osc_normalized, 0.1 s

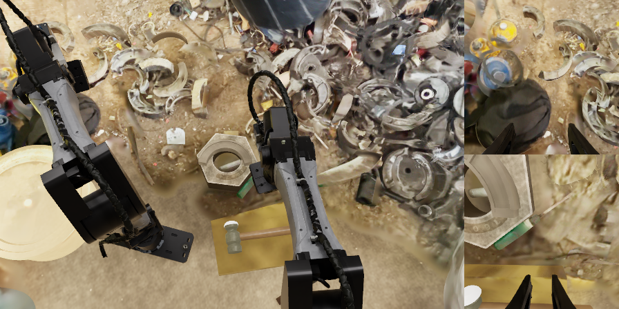R 268 61 89, 9 11 -99, 83 -55 2, 23. L 135 549 178, 29 54 -79, 86 -50 -3, 56. Camera -5 -50 928, 29 24 -93, 64 -77 0

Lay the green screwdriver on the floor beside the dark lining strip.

[0.043, 0.034, -0.008, 0.051, 0.018, -0.227, 0.54, 0.000, 0.000, 0.000, 0.000, 0.000, 0.000, -0.20]
